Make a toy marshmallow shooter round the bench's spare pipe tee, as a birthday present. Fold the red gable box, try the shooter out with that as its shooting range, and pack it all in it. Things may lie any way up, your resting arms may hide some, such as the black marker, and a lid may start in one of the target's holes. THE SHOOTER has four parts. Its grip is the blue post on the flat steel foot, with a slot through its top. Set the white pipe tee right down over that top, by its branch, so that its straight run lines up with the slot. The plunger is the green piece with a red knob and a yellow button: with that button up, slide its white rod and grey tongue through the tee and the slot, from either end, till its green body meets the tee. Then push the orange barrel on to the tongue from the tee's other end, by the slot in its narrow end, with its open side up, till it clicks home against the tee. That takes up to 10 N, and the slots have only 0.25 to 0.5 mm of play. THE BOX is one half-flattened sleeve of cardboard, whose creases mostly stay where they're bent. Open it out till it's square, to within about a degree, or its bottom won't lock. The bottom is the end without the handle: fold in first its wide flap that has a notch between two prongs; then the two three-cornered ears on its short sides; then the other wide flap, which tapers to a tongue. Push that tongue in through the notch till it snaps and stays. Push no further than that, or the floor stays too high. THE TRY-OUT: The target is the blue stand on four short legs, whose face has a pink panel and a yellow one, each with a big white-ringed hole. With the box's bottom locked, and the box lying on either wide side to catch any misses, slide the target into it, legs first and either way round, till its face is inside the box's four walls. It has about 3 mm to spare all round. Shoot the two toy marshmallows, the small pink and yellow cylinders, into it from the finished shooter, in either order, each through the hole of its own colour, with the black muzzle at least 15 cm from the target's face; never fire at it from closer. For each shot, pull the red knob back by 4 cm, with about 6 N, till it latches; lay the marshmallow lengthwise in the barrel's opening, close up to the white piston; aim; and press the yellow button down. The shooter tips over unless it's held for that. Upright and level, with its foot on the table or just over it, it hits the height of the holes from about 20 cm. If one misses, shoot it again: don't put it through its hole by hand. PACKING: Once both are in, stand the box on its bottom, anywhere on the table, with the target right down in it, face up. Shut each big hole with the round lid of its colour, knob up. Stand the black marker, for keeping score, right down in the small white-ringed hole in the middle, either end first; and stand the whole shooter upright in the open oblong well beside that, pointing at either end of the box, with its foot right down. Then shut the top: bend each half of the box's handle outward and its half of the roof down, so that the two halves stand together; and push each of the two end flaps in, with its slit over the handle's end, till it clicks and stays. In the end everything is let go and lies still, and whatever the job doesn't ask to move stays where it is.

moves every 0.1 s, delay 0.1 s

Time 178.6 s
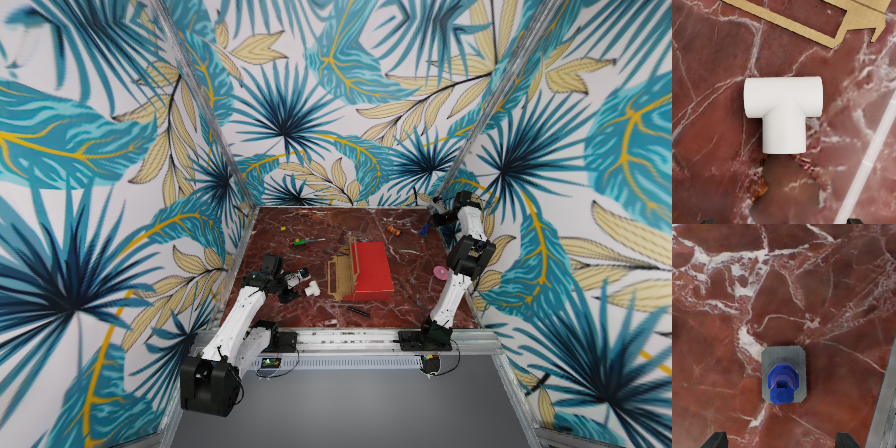C551 R631694408486588545596501528050 L464700321543587524546502411058

R498533503500497500500 L516539510
R498540503500496500500 L518539516
R499530504501497500500 L514523519503496499500
R499525506502497500500 L513517521506496498500
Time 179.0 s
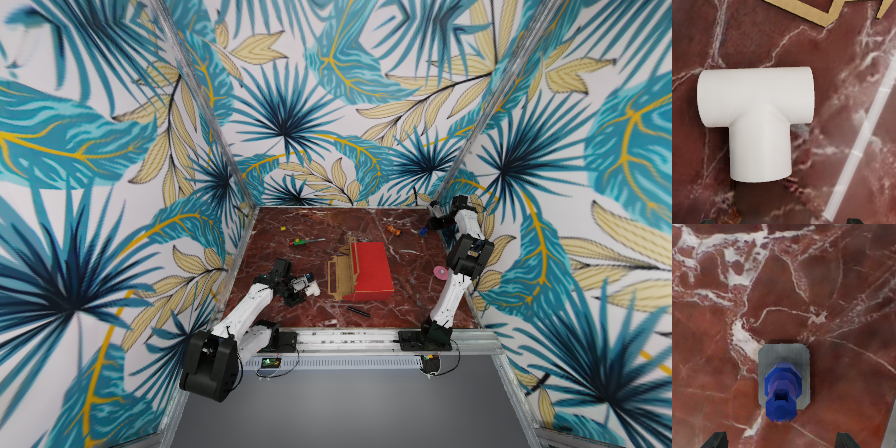C551 R631703408486589543595501530050 L468713320542589516543496410058

R498520508503498500500 L514514521506496498500
R497520507503498500500 L513518516503497499500
R496522506 L511515513502497499500
R495521505 L509510513503497499500
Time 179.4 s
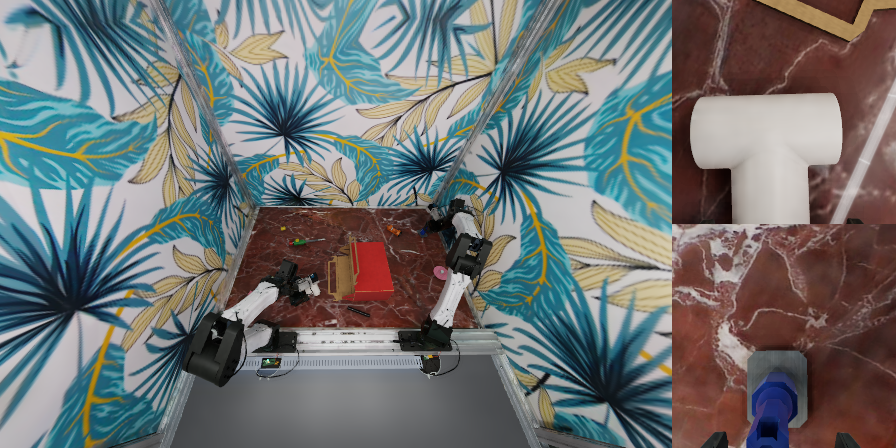C551 R631708410486589544595500530050 L471719323542589519544498410058

R495519506 L508507511503497498500
R494516505 L507506508502497499500
R493512504 L505505506
R492512503 L504503504
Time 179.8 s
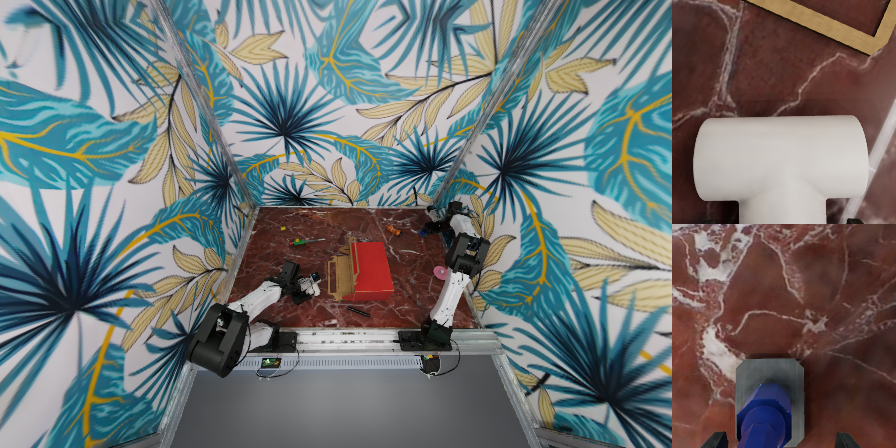C551 R632713411486588545595499530050 L473721326542588521545500411058

R491512504 L502502503
R491514504 L502502502
R491515503 L502502501
R492511503 L502502501
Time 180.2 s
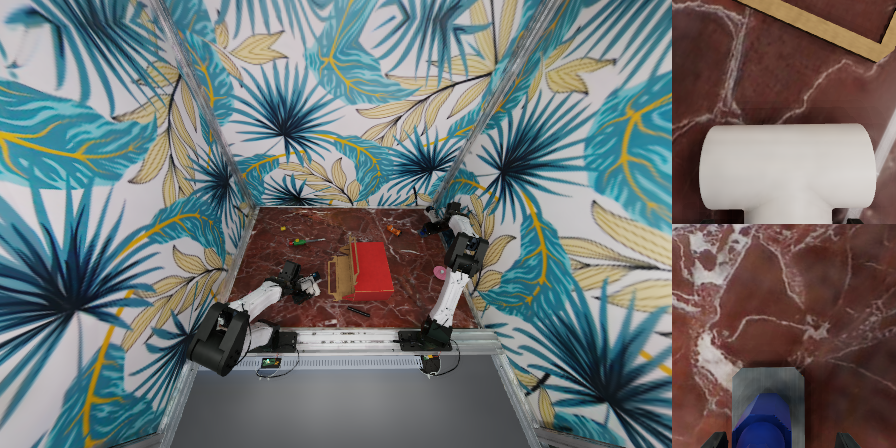C551 R632715412486588545595499531050 L473721326542588522546501411058

R493507502 L502502500
R493504501 L502502500
R493504501 L502502500
R493504501 L502502500
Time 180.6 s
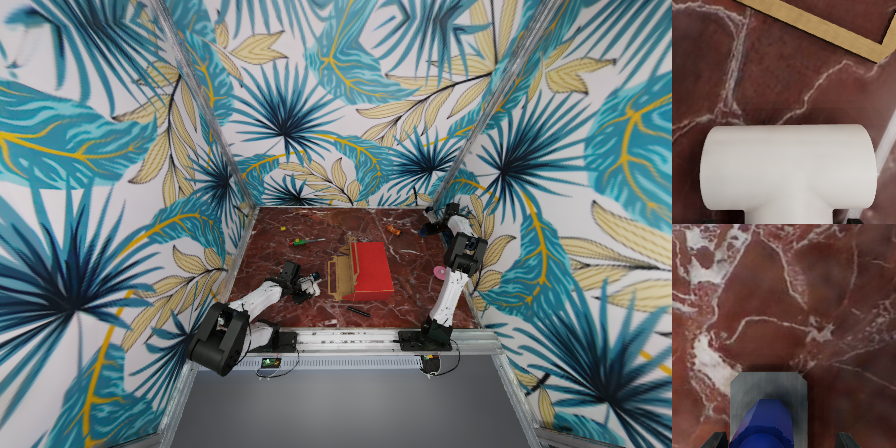C551 R631716412486588545595499531050 L473721327542588522546501411058

R493504501 L502502500
R493504500 L501502500
R493504500
R493504500
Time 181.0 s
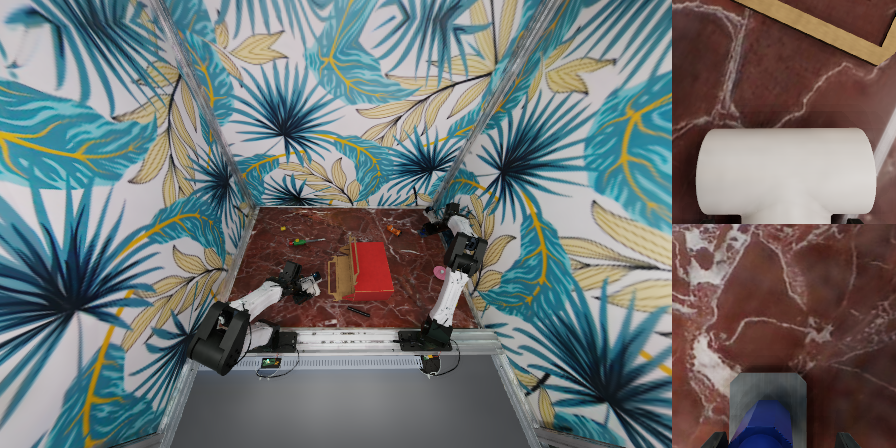C551 R631716412486588545595499531050 L473721326542588522546500411058

R493504500
R493504500
R493504500
R495502500
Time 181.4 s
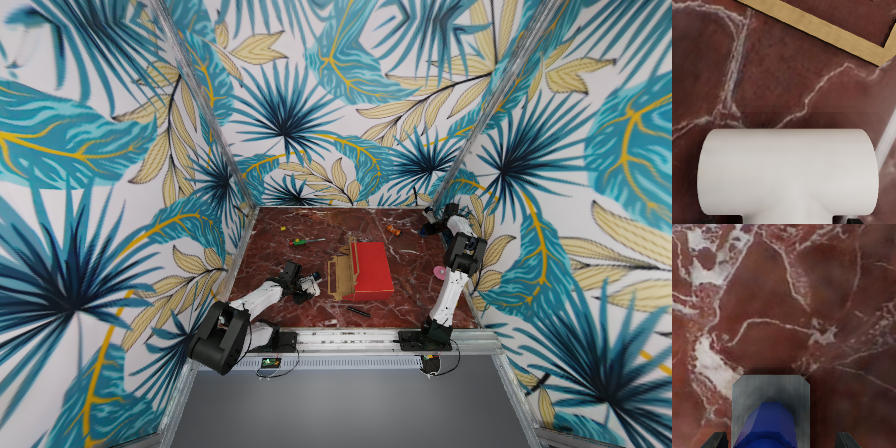C551 R631717412486588545595499532050 L473722327542588522547500412059

R498500501
hold
R499499501500500501460 L500500500500500500460
R499499500500500501460 L500500500500500500460
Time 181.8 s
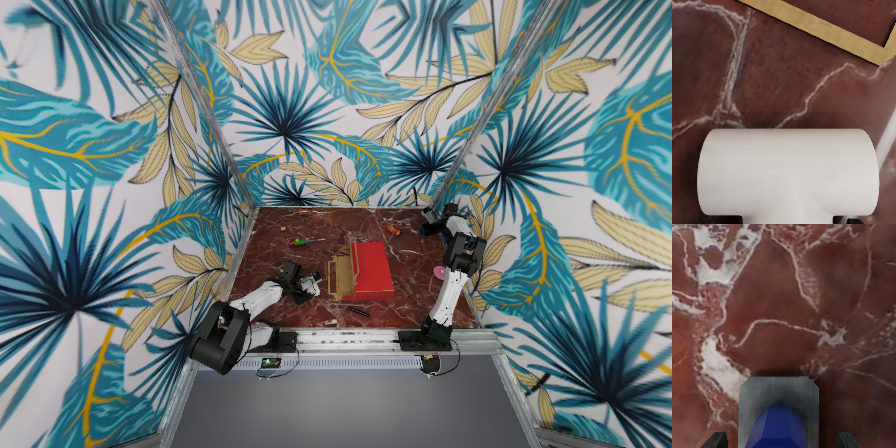C551 R630717412485588544595500532040 L473722327542588522547500412049

R499499500500500501470 L500500500500500500461
R500499500500501501477 L500500500500500500466
R500499500500501501476 L500500500500500500466
R500499501500500501476 L500500500500500500466
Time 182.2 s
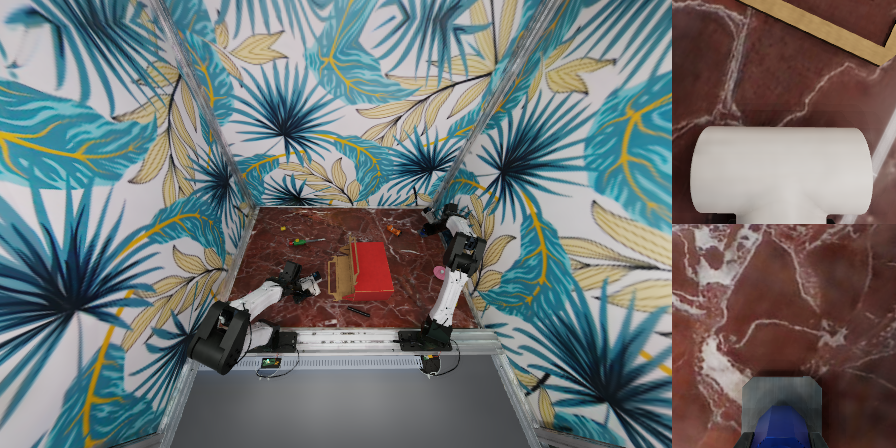C551 R630717412485588544595500532025 L473722327542588522547500412035

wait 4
R498487500 L501488501
R497475500 L501476503501500499490
R484469500500495500490 L504468512506499496490
R471464502502490500490 L508463522511497493490
R462463502503486500490 L510465526513496492490
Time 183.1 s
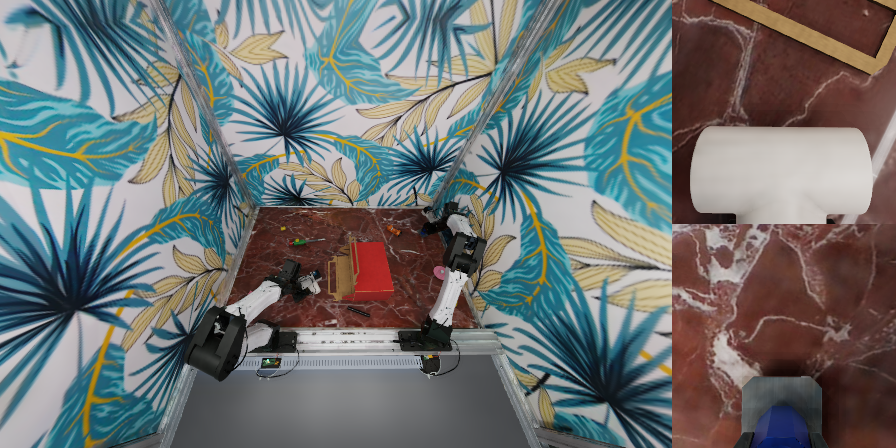C551 R628715412484590541594502533025 L474717328543587524547502412035

R456459502504483499490 L511466529514496490490
R456452503506482499490 L513463534516496489490
R458446504507482499490 L514459537519496488490
R458444503508481500490 L516456539520495487490
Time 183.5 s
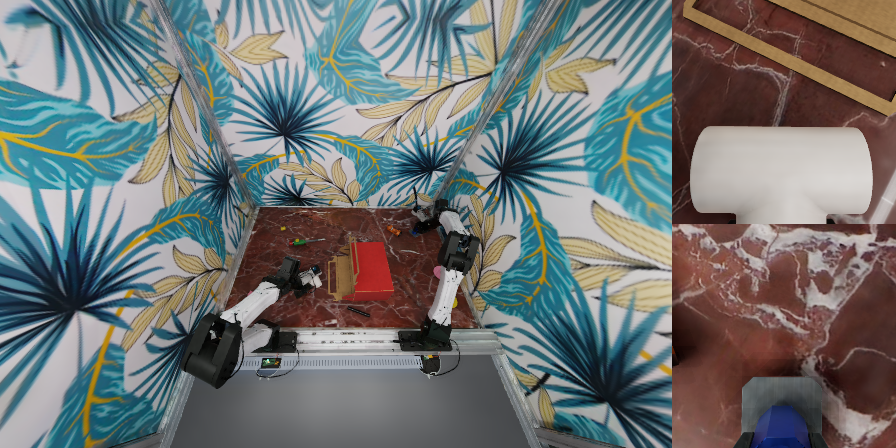C551 R615714411477591534588504547025 L475712333546582534551507414035

R457444501508481500490 L516454540521495487490
R455448498508481500490 L516454540521495487490
R453454495507482500490 L515453540521496487490
R452456495507482501490 L514451541522495487490
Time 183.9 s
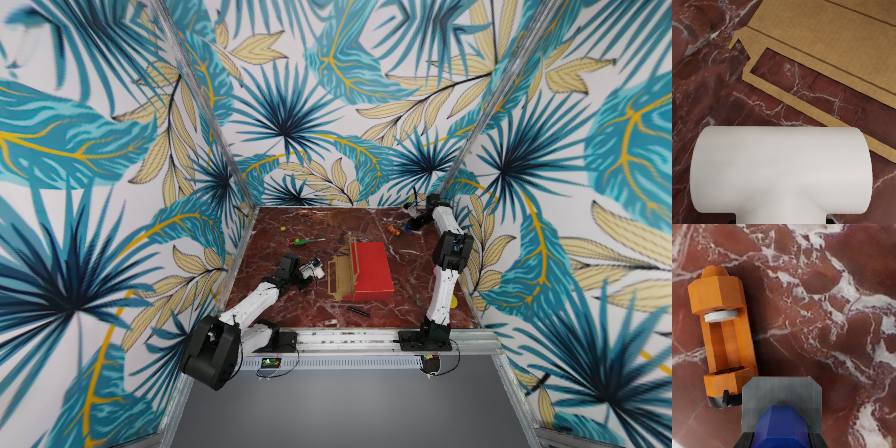C551 R601708411471591530579504562025 L478705341551572548557514419035

R453457495508482501490 L514451541522495488490
R453458495508483501490 L514452541521495488490
R454460494508483501490 L514451540522495488490
R453460494508483502490 L514450540522495488490
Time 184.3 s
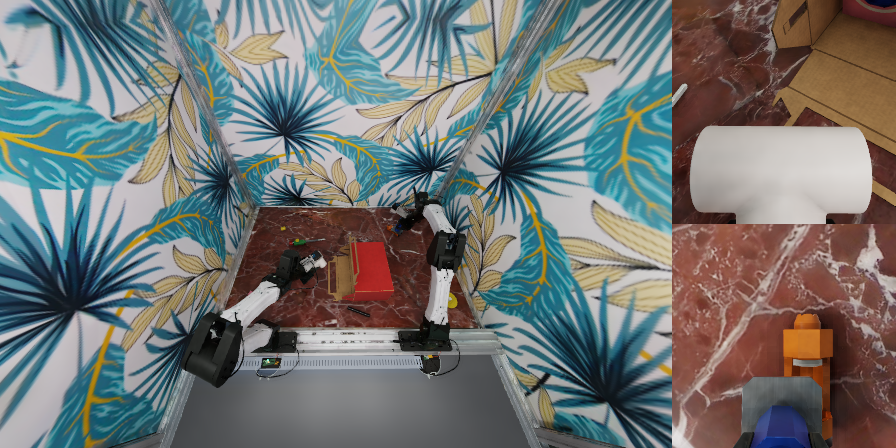C551 R587706409466591524567505574025 L481697350554559559562520424035

R453460494508483502490 L514448540523495488490
R453461494508483503490 L513447540523495488490
R453464493508483503490 L513445540524494488490
R453468492507483503490 L512443540524494487490
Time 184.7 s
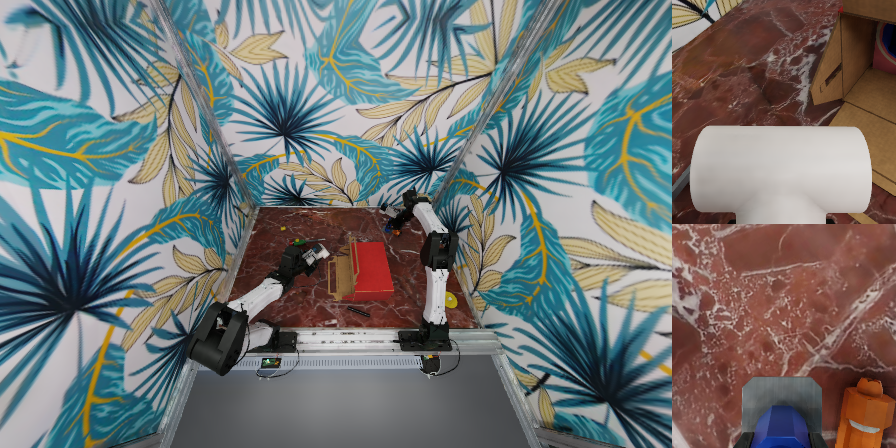C551 R572703407462591520554504584025 L484691358556546569567524430035

R453473491506483503490 L512442539525494487490
R453475491505483503490 L511441538525494487490
R454483490504483503490 L511440537525494487490
R454492488502484503490 L511440536525494487490
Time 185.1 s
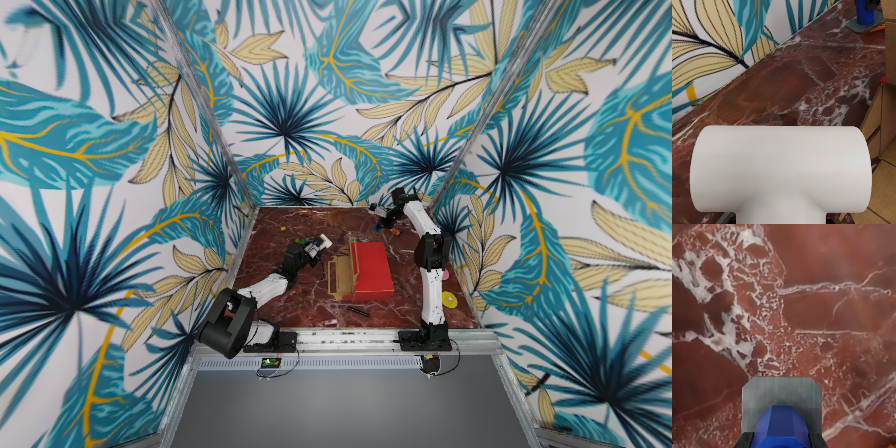C551 R557698405459590517539501592025 L487684367555531577572528437035

R455500486501484502490 L510440535525494487490
R456504485500484502490 L509440534525494487490
R456503487501484502490 L509439533525493486490
R460500488502485503490 L508440530524494487490
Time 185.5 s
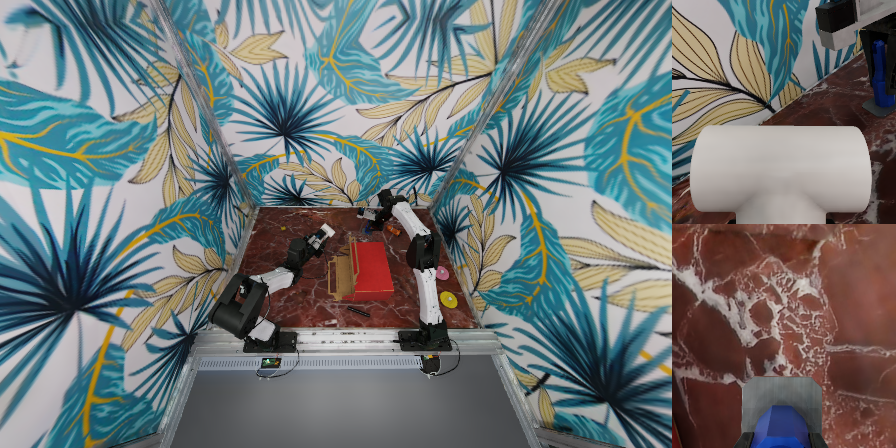C551 R543701401457590509524501597025 L491675377554514583577531445035

R462502489502486503490 L508439531525493486490
R464504489502486503490 L507437533526493485490
R471502492502489503490 L506444527523494487490
R475507493502490503490 L501454515518495490490
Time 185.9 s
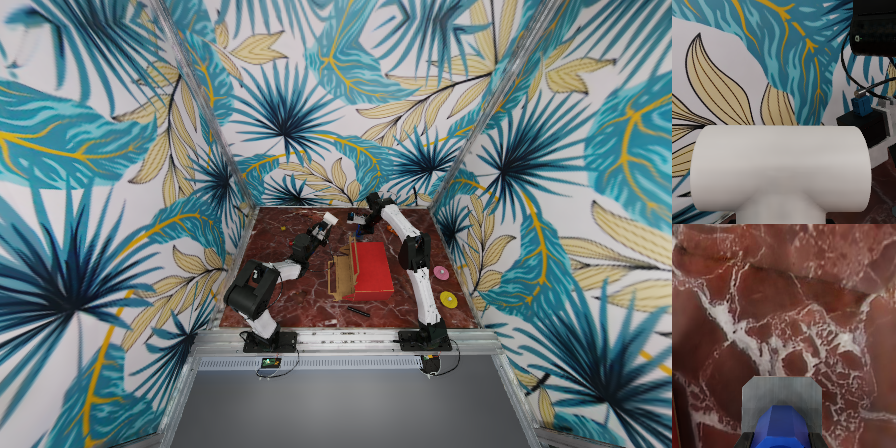C551 R532706397457590504511501599025 L495666387550494587583532455035

R478508495502491504490 L498464505513497493490
R482506497502492504490 L498471502510498494490
R486510497501494504490 L498476502508499496490
R489511497501495503490 L499479502507499496490
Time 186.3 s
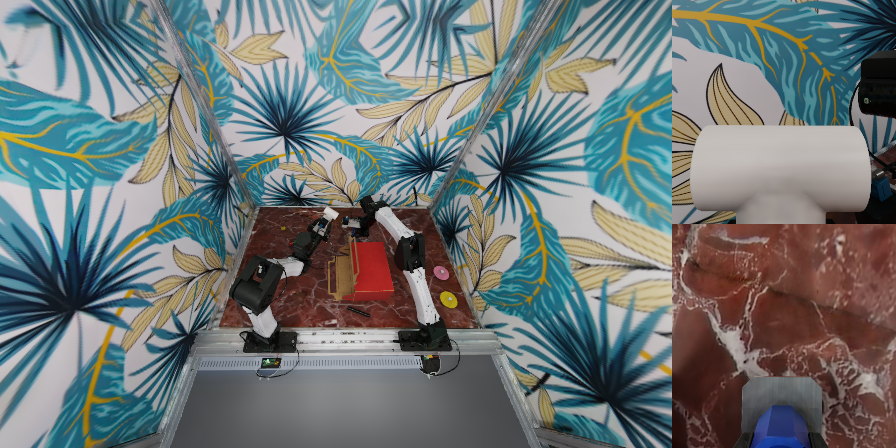C551 R526710396456590501504501600025 L495661389547485587585532459035

R491509498501496503490 L499481502506499497490
R493506498501497503490 L499481502506499497490
R494505498501497503490 L499482503506499497490
R495505497500497503490 L499482503506499497490
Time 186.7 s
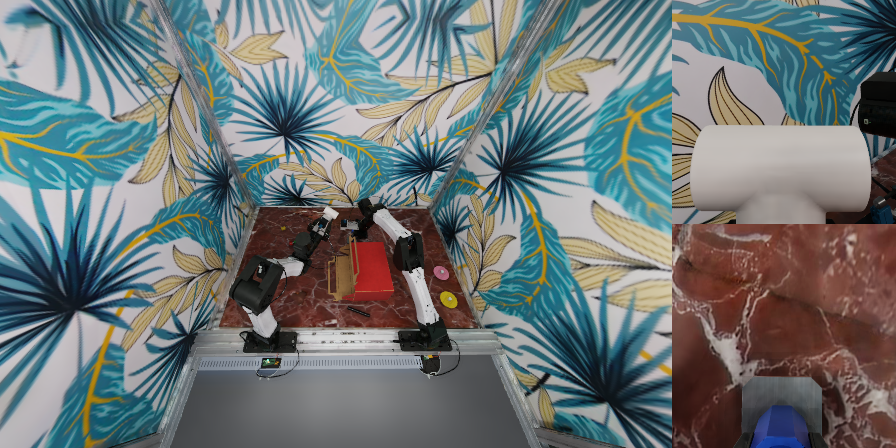C551 R525714396456590500502501600025 L495660389547484587586532459035

R495504498501498503490 L499482502506499497490
R495501498501498503490 L499482502505499497490
R495503497500498503490 L499482503505499497490
R495500498501498503490 L499482503505499497490
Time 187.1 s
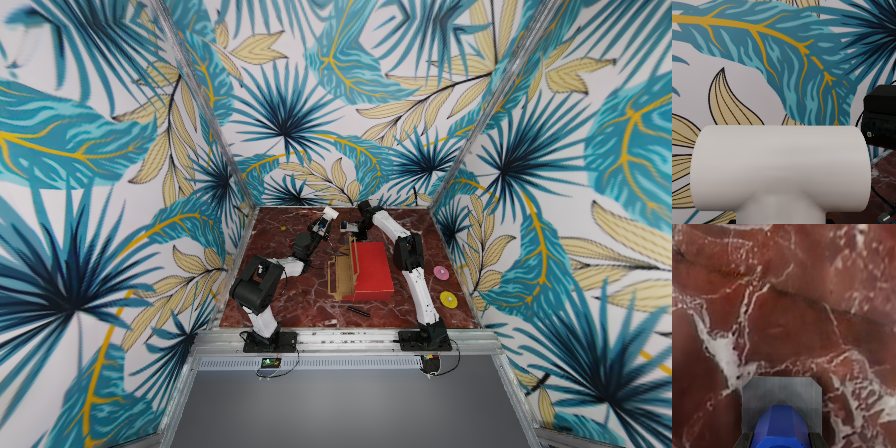C551 R525717396456590500502501600025 L495660389547484587586532459035

R495499498501498503490 L499482503505499497490
R496499496500498503490 L499482503506499497490
R498499496 L499482503506499497490
R499499495 L499484502505499498490
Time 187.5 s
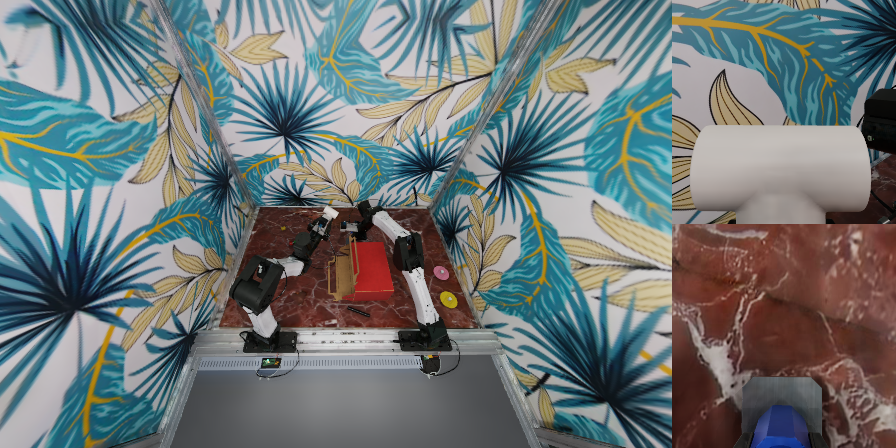C551 R524717396454589501501500600025 L495659389547483587586532460035

R499498495 L499488502504499498490
R499498495 L499489502503499498490
R500498495 L499489502503499498490
R500498495 L499489502503499498490
R500498495 L499489502504499498490
R500498495 L499489502504499499490
R500498495 L500491501503499499490
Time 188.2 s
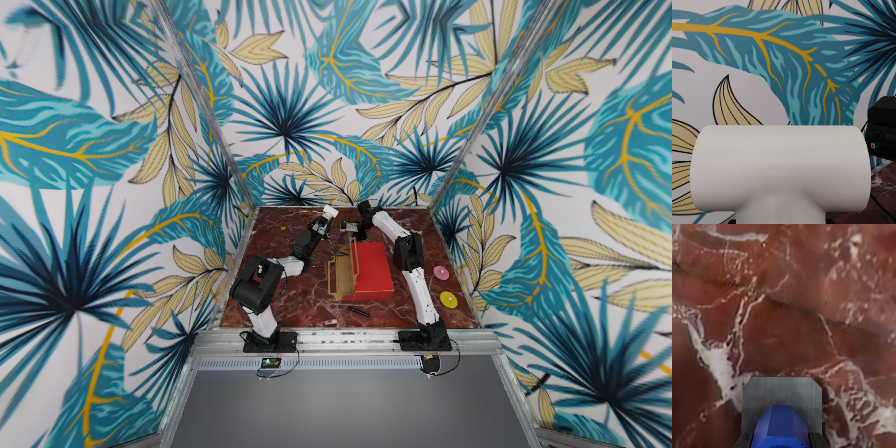C551 R524717396453588501501500600025 L495658389546482587586531460035

R500498495 L500493501
R500499496 L500493501
R501499496 L500493501
R500498496 L500493500
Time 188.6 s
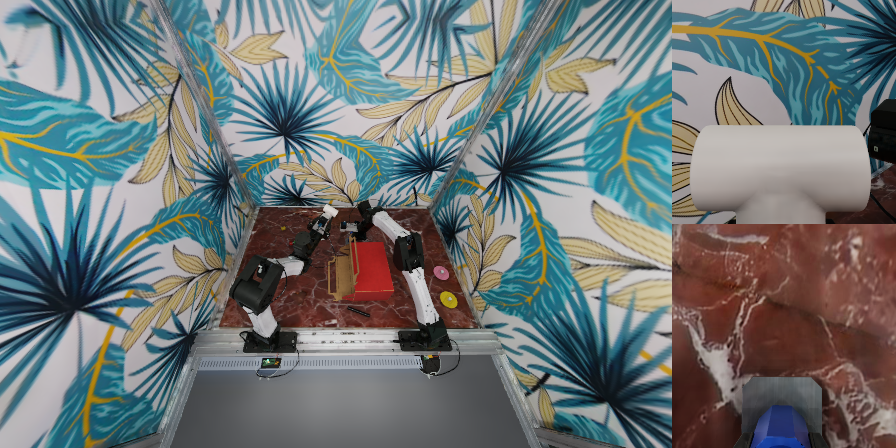C551 R523717396453588501501500600025 L495657389546481587587531461035

R501498496 L500493501
R500499496 L500493500
R500499496 L500493501
R501498496 L500493500
R501498496 L500493500
R501498496 L500493500
R500498496 L500493501
R500498496 L500493501
R500498496 L500493500
R500498496 L500494500
R500498496 L500495500
R500498496 L500494500
R500498496 L500494500
R500498496 L500495500
R500498496 L500494500
R500498496 L500494500
R500498496 L500495500
R500498496 L500494500
R500498496 L500494500
R500498496 L500494500
R500498496 L500494500
R500498496 L500495500
R500498496 L500495500
R500498496 L500495500
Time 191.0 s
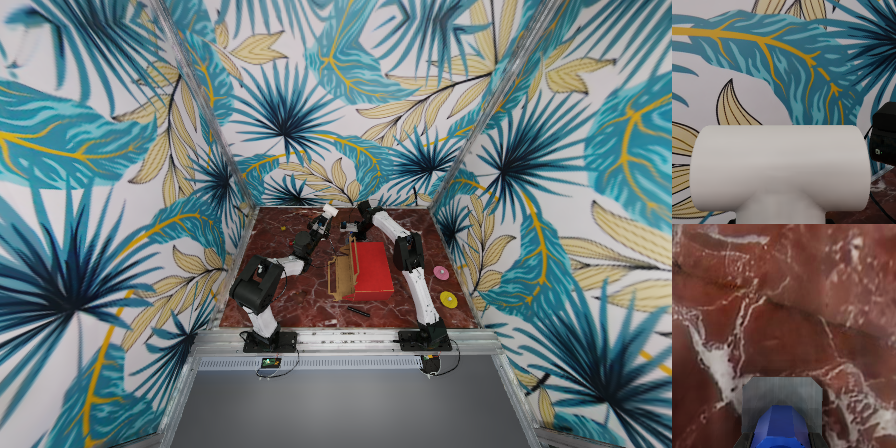C551 R523717396453588501501499600025 L495657389546480587587531461035

R500498496499499499522 L500496500
R500498497499499500522 L500496500
R500498497500499500519 L500497500
R500498499 L500497500
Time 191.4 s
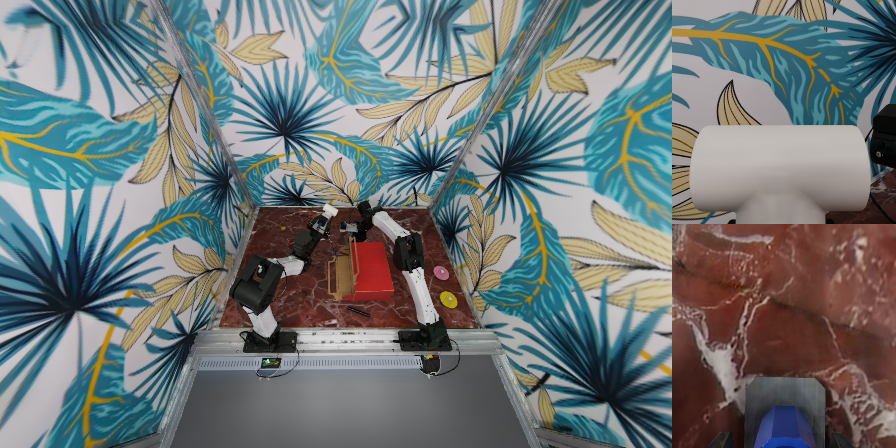C551 R523718396453588500500500600045 L495656390546480587587531461035

R500497499 L500497500
R499493502 L500497500
R504481502 L500498500
R510469502 L500498500
R515457503 L500498500
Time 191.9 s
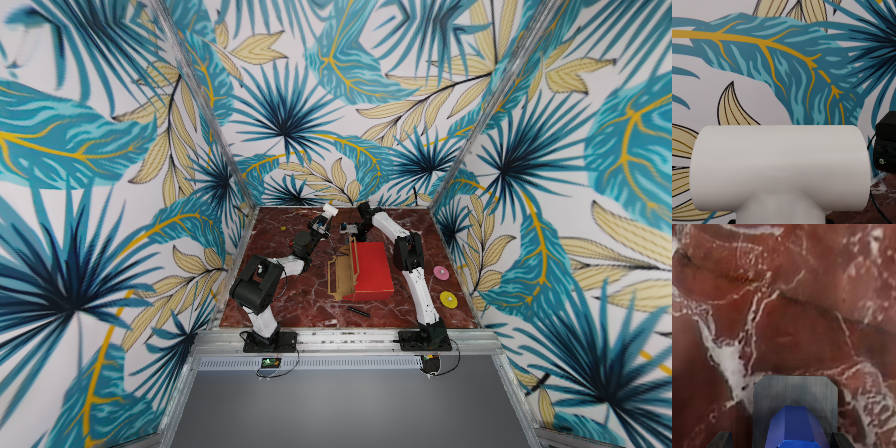C551 R524719394454589498499502600045 L495656390546480587587531461035

R518446505503501501500
R520440506504501502500
R522439504503501502500
R516452501503501502500
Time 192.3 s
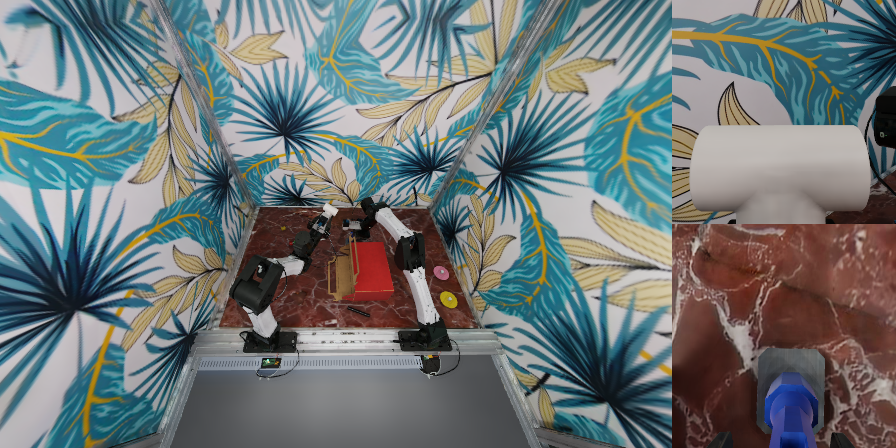C551 R528710395454589498499502600045 L495656390546480587587531462035

R509466498
R506481496
R502485497
R501485498
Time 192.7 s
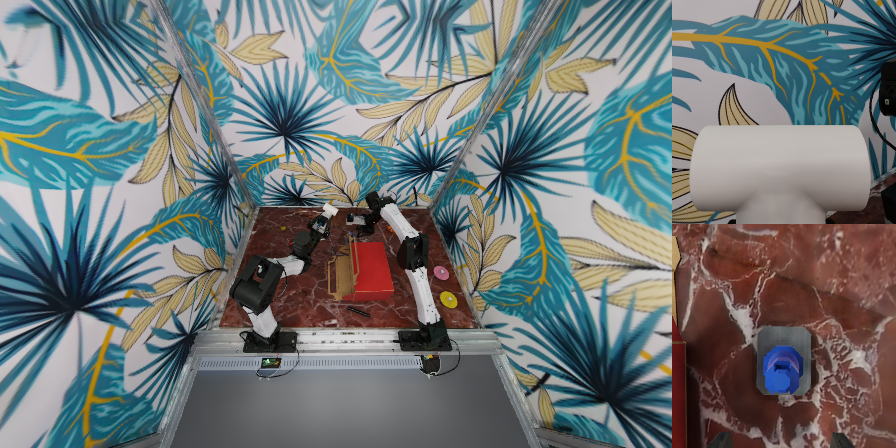C551 R531703396454589499500501600045 L494656390546479587587531462035

R500485500
R500485500
R500484500
R500484500
R500485500
R500484500
R500484501
R500483501
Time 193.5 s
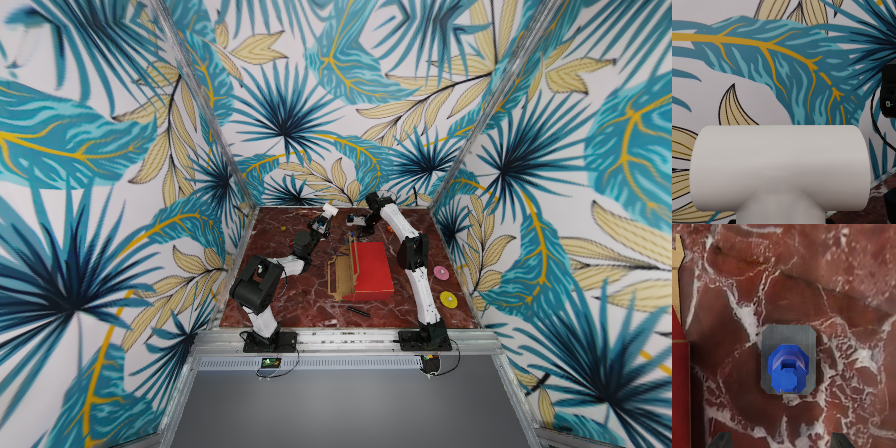C551 R532704395455589498500502600045 L495656390546479587587531462035

R500483501
R500483501
R500483501
R500483501
R500484501
R500485501
R500486501
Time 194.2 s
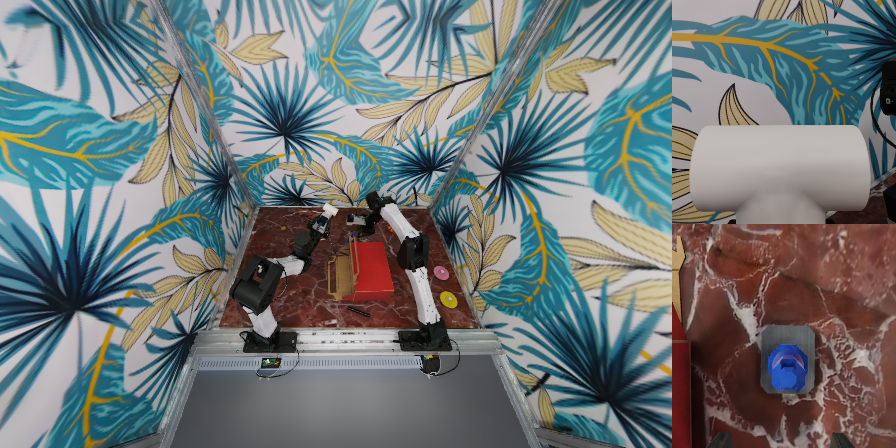C551 R532703395454589499500501600045 L495656390546479587587531462035

R500487501
R500489502
R500490502
R500490502
R500490502
R500490502
R500490502
R500490502
R500491502
R500491502
R500491502
R500491502
R500491502
R500491502
R500491502
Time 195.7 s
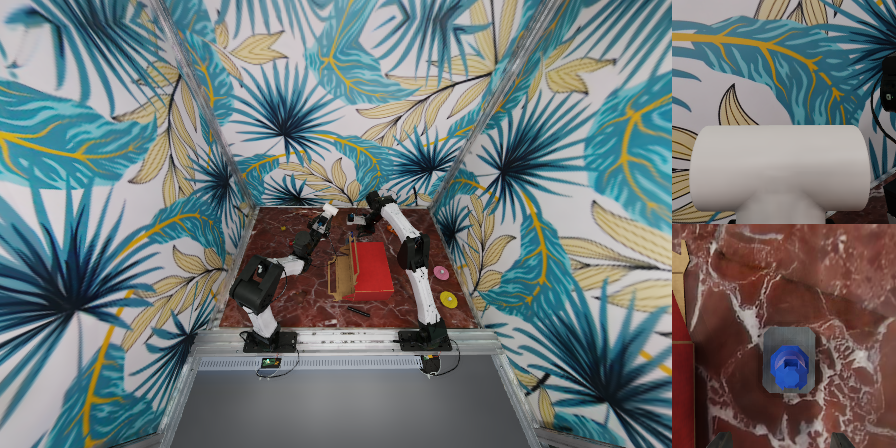C551 R531702395454589499500501600045 L495656390546479587587531462035

R500493502
R501495502
R501495502
R501495502
R501495502
R501495502
R501495502
R501496502
R501496502
R501496502
R501496502
R501497502
R501497502
R501497502
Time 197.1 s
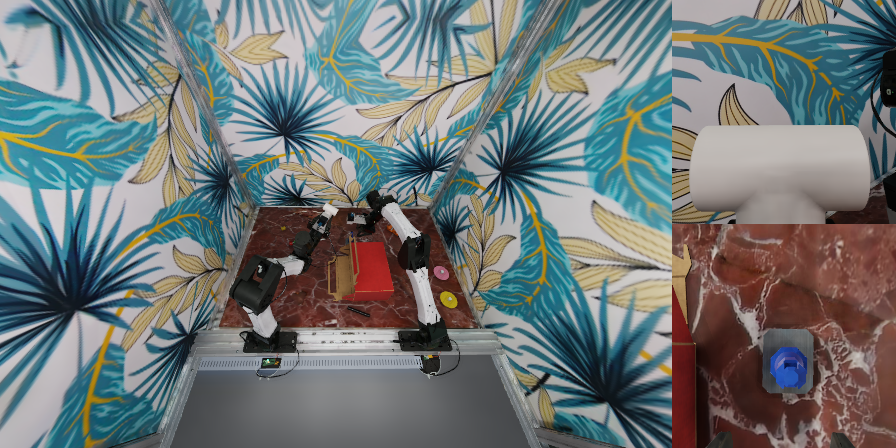C551 R531700395453588500500500600045 L495656390546479587587531462035

R501497502
R500497502
R500497502
R501497502
R501497502
R501497502
R501498502
R496479498499504506500
R491462494497507513500
R486446491495511518500
R484438489494513521500
R484442487492514522507
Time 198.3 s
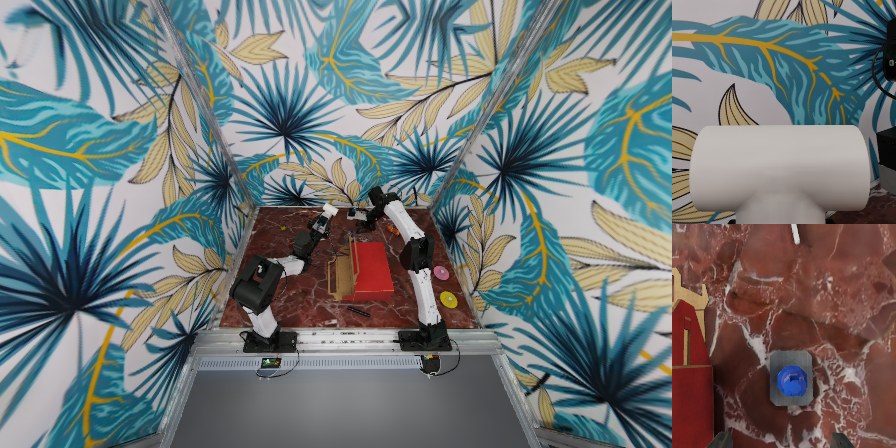C551 R528689393444583502504501600045 L495656390546479587587531462035

R483448486490514523507
R482452490490514523507
R481450493490514523500
R480447496491514524500
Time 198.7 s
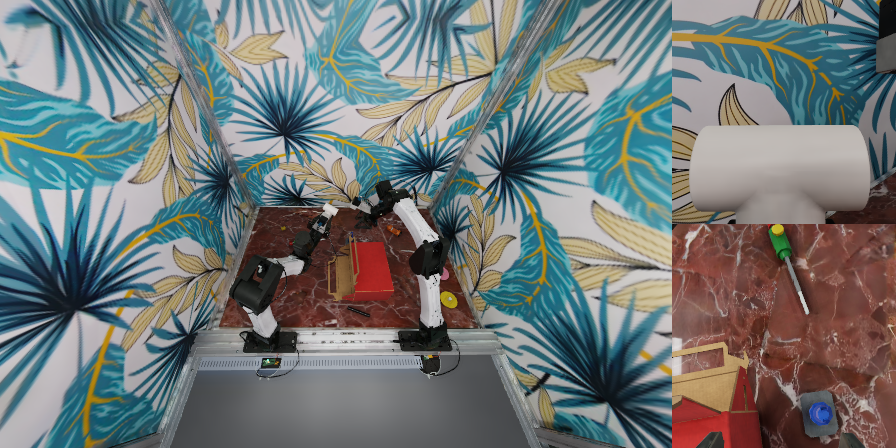C551 R525670388428569505516510598054 L495656390546479587587531462035

R481446496492514524500
R480445496492514524500
R479443496493514525500
R482459501495509518500
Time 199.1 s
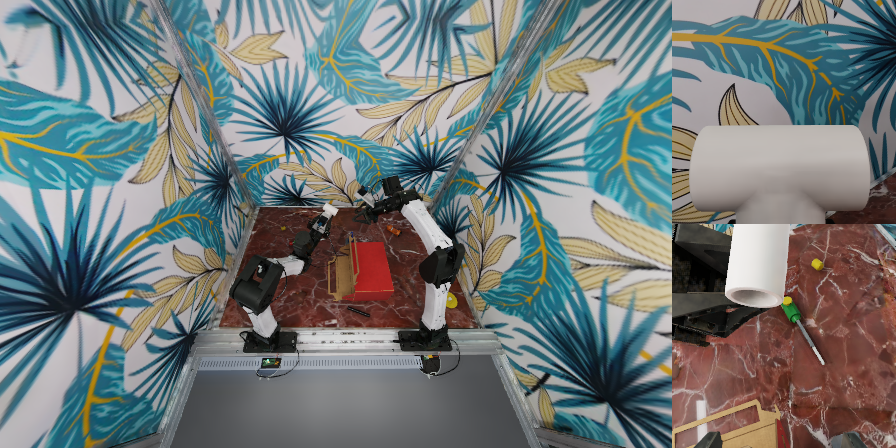C551 R521653384416553512527522594055 L495656390546479587587531462035

R486477505497505512500
R490493510498503506500
R493502509498502503500
R494505508
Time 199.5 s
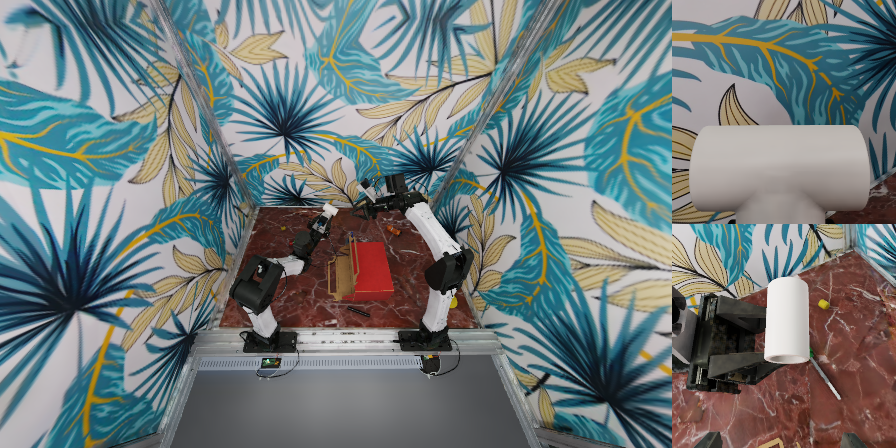C551 R519644383411543515529528592055 L495656390546479587587531462035

R494505508
R494506507
R494506507
R495506508
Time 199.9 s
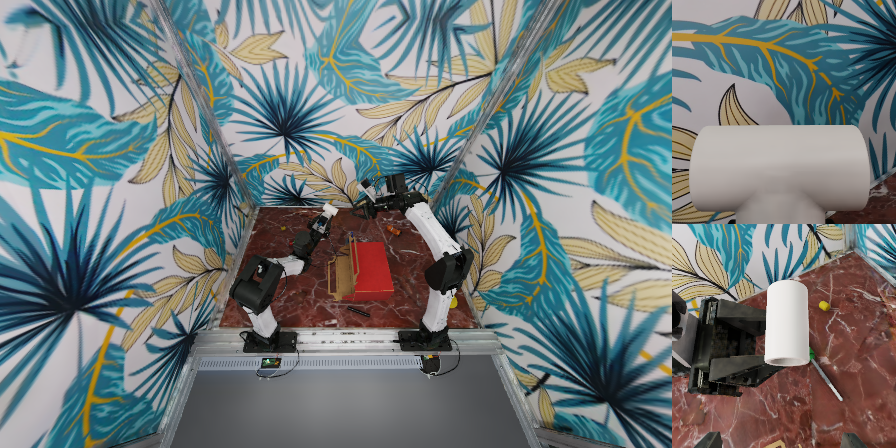C551 R519644383411542515529528591055 L495656390546479587587531462035

R495507507
R494506507
R495506507
R495507507
R495506507
R495507507
R495507507
R495506507
R495507507
R495507507
R494507507
R494507507
R495507507
R495507507
R495507507
R495507507
R495507507
R495507506
R496508505
R497510505
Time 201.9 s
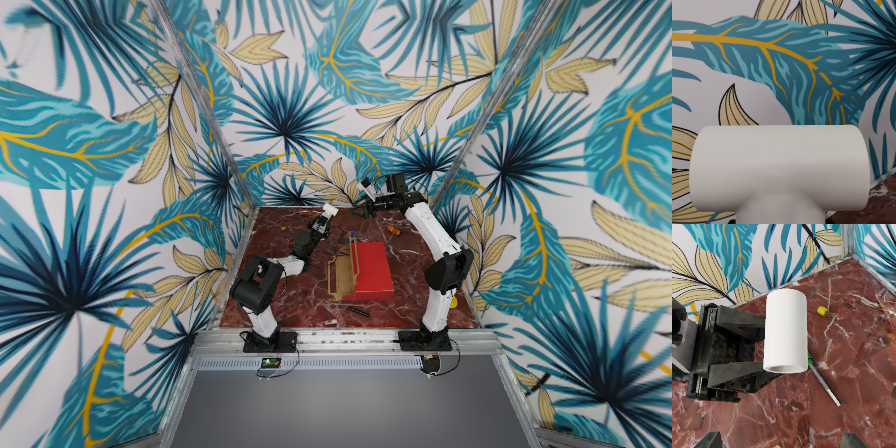C551 R518643384410541516529527592055 L495656390546479587587531462035

R498510505
R498511504
R498511504
R486515505497500500500
R474520507495499500500
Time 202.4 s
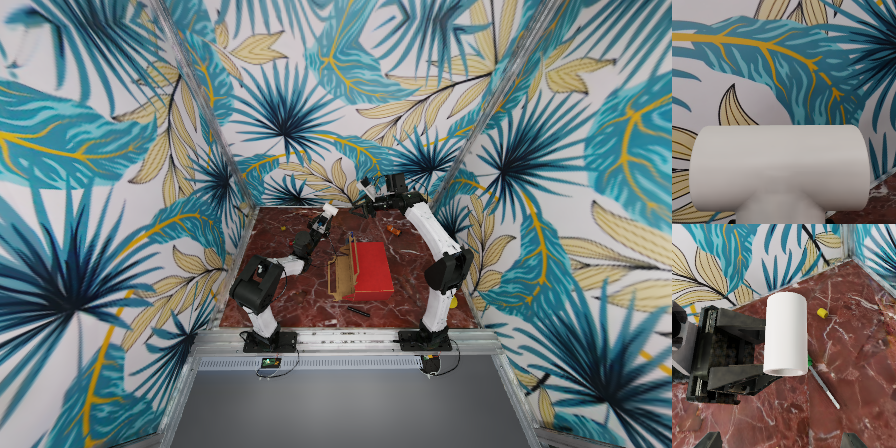C551 R517642384410541516529527592055 L495656390546479587587531462035

R466524508495499500500
R467525510495500500500
R475517512498502500500
R482510513501504499500
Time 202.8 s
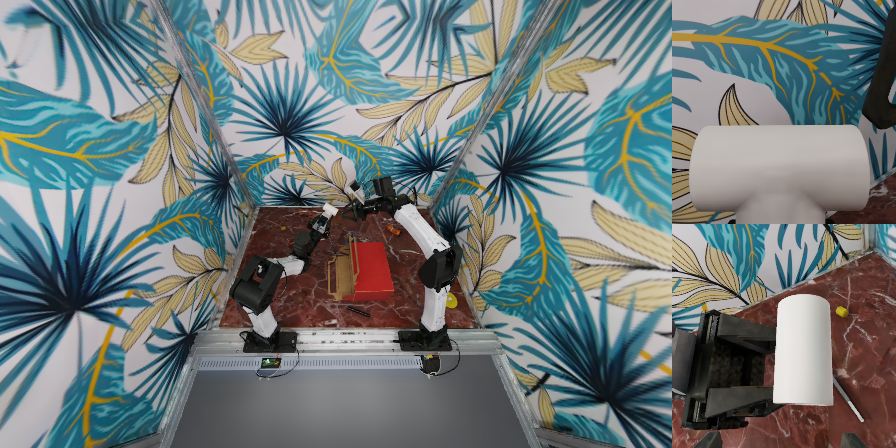C551 R507648383409540510525533591055 L495656390546479587587531462035

R486508514501504499500
R487510514501504499500
R489510513501504498500
R491508512502504498500
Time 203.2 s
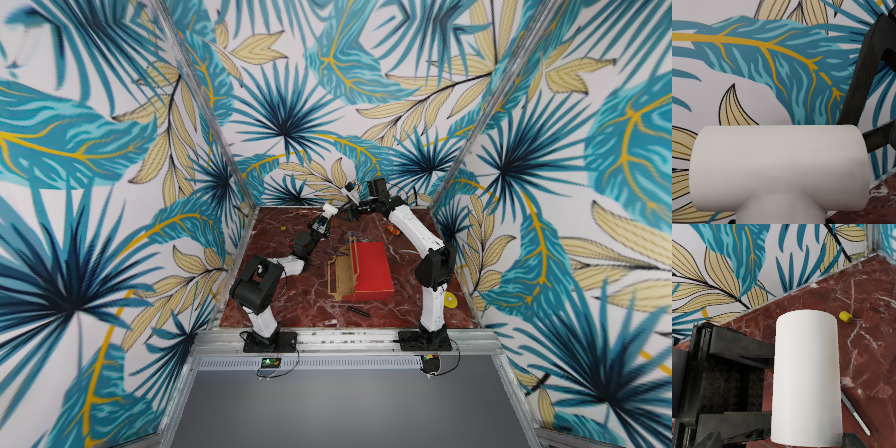C551 R503650384409540510525534591055 L495656390545479587587531462035

R491507511502503498500
R491506512502503499500
R491507512502503499500
R492507511502503499500
